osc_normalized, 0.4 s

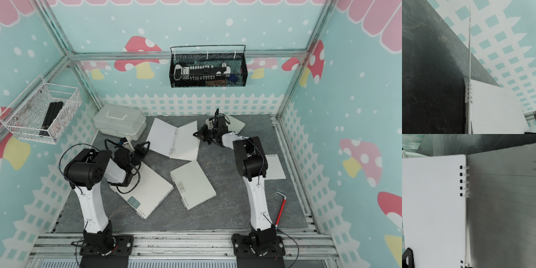R 531 -40 74, 37 81 -45, -7 -45 -89, 1. L 462 213 80, 91 -38 -15, -7 -50 86, 2. Camera -130 -79 882, 64 1 -77, 0 -100 -1

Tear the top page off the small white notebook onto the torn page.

[0.066, -0.127, 0.043, -0.032, -0.033, -0.056, 1.00, 0.002, 0.013, 0.002, -0.006, -0.006, 0.007, 1.00]
